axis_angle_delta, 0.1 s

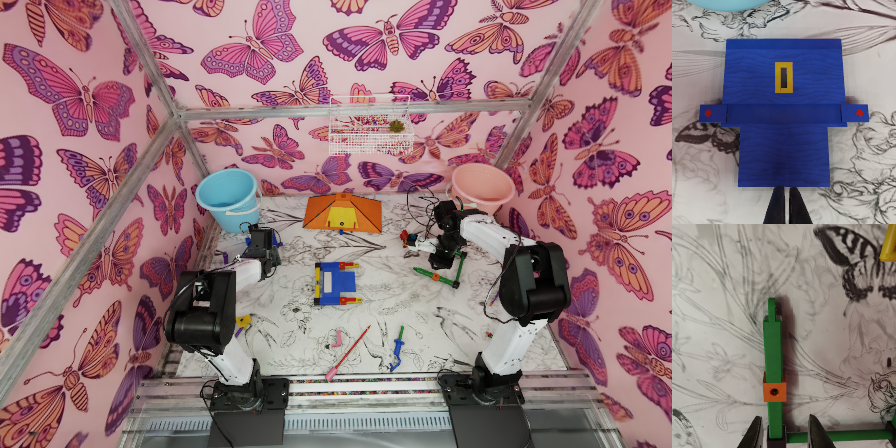R 350 -257 74, 6 2 -100, 89 -46 4, 24. L 405 319 58, 62 21 -75, 33 -94 0, 2. Camera -118 65 872, 63 0 -78, -2 -100 -2

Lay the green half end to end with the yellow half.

right position: -1.5 -1.2 -0.3; rotation: -0.41 0.89 -0.20 4.4; gripper: 2.4
left rotation: -0.41 0.81 0.42 0.1; gripper: 0.3
